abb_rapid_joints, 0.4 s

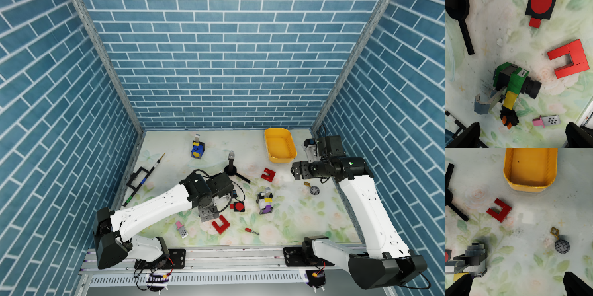R joints 4 66 76 -69 -1 -2, 270 -282 249, 51 6 -86, 11 -99 0, 92. L joints -59 78 72 -74 -15 18, 169 110 171, 31 -1 -95, -92 -24 -30, 87. Camera -127 61 877, 64 -2 -77, -2 -100 1
T_ROB_R: MoveAbsJ [4.3,65.6,76.4,-68.8,-1.1,-1.6], vmax, fine, tool0;
T_ROB_R: g_MoveTo 91.6;
T_ROB_L: MoveAbsJ [-58.9,78.1,71.7,-73.9,-15.2,18.3], vmax, fine, tool0;
T_ROB_L: g_MoveTo 87.5;

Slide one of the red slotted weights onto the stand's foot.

T_ROB_L: MoveAbsJ [-77.7,97.8,77.3,-77.5,-19.5,41.0], vmax, fine, tool0;
T_ROB_L: g_MoveTo 86.3;
